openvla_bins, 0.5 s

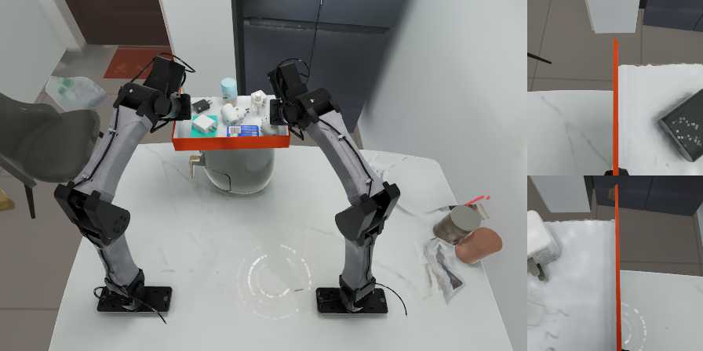R 65 -177 857, -2 -19 98, 100 -2 2, 3. L -244 -188 865, -7 -16 98, 100 -2 6, 3. Camera 954, 2 -56 -83

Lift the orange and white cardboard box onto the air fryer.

128 128 128 128 128 128 0 127 128 129 129 128 128 0
